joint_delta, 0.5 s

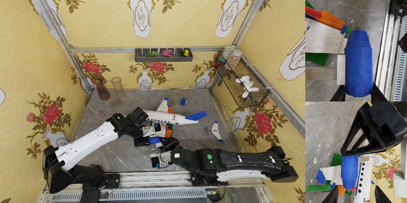R joints 85 54 45 -29 37 -47, 124 -33 240, 66 58 -49, 55 8 83, 53. L joints -49 79 71 -61 19 26, 157 39 199, -2 -47 -88, -98 -17 11, 36. Camera -109 17 849, 64 -1 -77, -2 -100 0

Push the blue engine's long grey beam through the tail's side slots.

R500500500500500500499 L492490527505511514486
